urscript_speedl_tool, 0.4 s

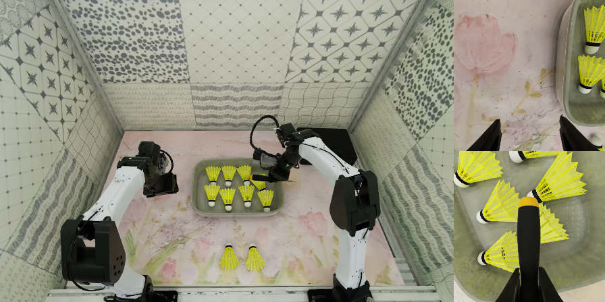R 169 777 503, -36 93 1, 32 11 94, 20. L -213 756 437, 19 95 25, 98 -21 5, 60. Camera 878, 0 77 64, 100 0 0

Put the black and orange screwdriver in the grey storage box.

speedl(in_tool([0.023, -0.105, 0.045, 0.25, 0.29, -0.43]), a=5) # right
rq_move(233) # right
speedl(in_tool([0.000, 0.000, 0.000, 0.00, 0.00, 0.00]), a=5) # left
rq_move(88) # left
